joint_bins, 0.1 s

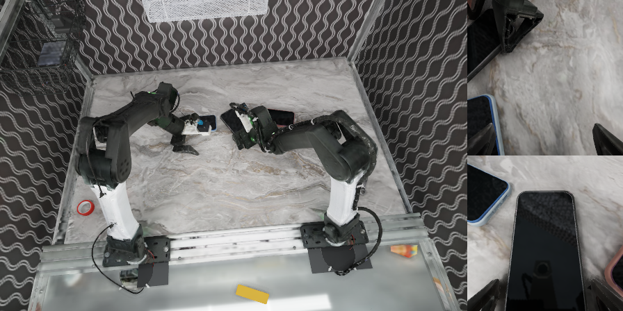R joints 32 110 52 13 1 1, 397 -66 13, 61 35 -71, 50 -87 0, 92. L joints -16 115 81 -51 37 89, 344 100 60, -10 -59 -80, -96 26 -7, 92. Camera -127 4 848, 46 -2 -89, -8 -100 -2

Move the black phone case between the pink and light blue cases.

128 122 127 124 128 128 255 128 128 128 128 128 128 255
